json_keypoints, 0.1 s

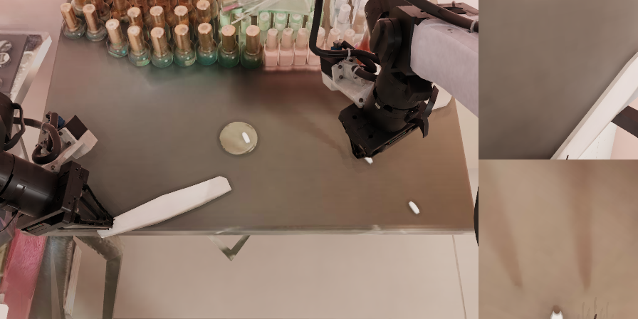R 395 -182 26, 6 3 -100, 58 -81 2, 32. L 280 169 15, -5 -67 -74, -1 -74 67, 2. Camera 3 3 703, 47 -1 -88, 1 -100 2
{"right": {"points": [387.1, -185.2, 145.6, 379.4, -161.0, 25.5, 409.7, -203.3, 26.3]}, "left": {"points": [285.9, 249.9, 103.2, 279.7, 161.3, 21.9, 279.8, 177.2, 7.4]}}

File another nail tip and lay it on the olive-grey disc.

{"right": {"points": [388.6, -185.4, 134.7, 379.3, -160.5, 14.7, 409.7, -204.0, 15.1]}, "left": {"points": [283.9, 250.5, 96.6, 275.0, 163.8, 13.3, 274.9, 181.1, -1.6]}}
